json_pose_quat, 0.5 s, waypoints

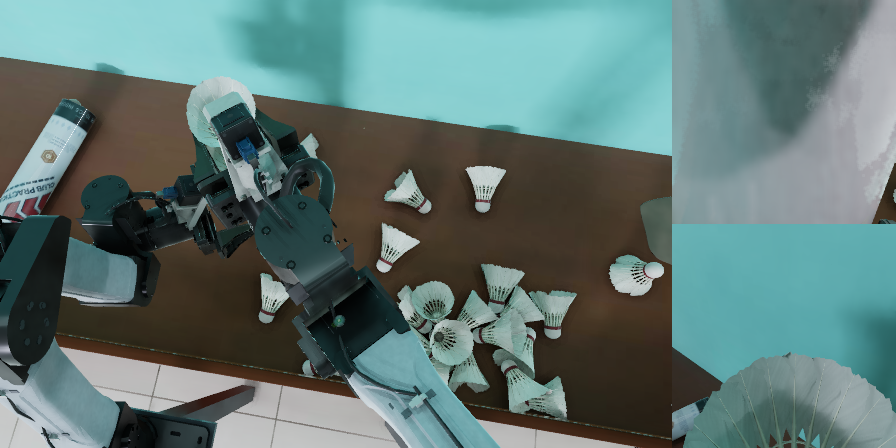R 363 120 437, 76 64 -8, 64 -77 0, 58. L 354 129 221, 49 -86 -10, -87 -49 1, 81. Camera 160 -26 887, 26 4 -97, 16 -99 0
{"right": {"position": [0.363, 0.120, 0.437], "rotation": [0.231, -0.691, -0.251, -0.637], "gripper": 0.058}, "left": {"position": [0.354, 0.129, 0.221], "rotation": [0.339, 0.643, -0.371, 0.577], "gripper": 0.081}}

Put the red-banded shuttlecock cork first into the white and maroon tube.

{"right": {"position": [0.360, 0.117, 0.396], "rotation": [0.224, -0.703, -0.257, -0.624], "gripper": 0.054}, "left": {"position": [0.359, 0.129, 0.222], "rotation": [0.337, 0.647, -0.366, 0.578], "gripper": 0.061}}
